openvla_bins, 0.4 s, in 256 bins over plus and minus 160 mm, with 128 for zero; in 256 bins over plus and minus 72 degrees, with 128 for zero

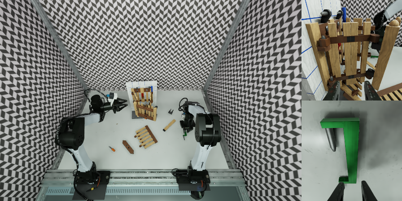R 264 232 916, 3 81 59, 100 -5 2, 23. L -173 17 850, 97 -18 13, 22 76 -61, 32. Camera 887, -1 -63 -77

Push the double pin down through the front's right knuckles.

128 135 133 128 128 128 64 128 128 128 128 128 128 86
